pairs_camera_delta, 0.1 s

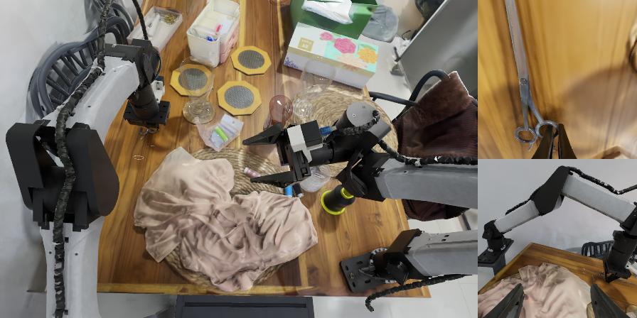R 25 3 438, -98 14 -16, -18 -94 28, 69. L -233 -88 669, -10 38 92, 99 13 6, 7. Camera 596, 9 -45 -89

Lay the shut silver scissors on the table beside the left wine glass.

R: position x=+0 y=+0 z=+0 rotation rx=+0.1 ry=+0.0 rz=+0.1 grip=+1 | L: position x=-6 y=+15 z=+3 rotation rx=-3.2 ry=-0.9 rz=-0.6 grip=-7
